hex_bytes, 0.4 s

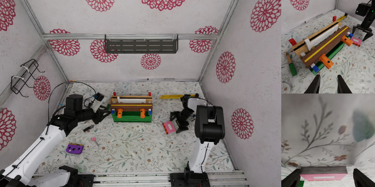R 221 861 434, -33 94 -12, 30 -1 -95, 91. L -184 639 412, 67 53 52, 65 -9 -75, 31. Camera 881, -1 77 64, 100 1 0

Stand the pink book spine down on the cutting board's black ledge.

7F87FC8017F6802803000800800800800800800A55
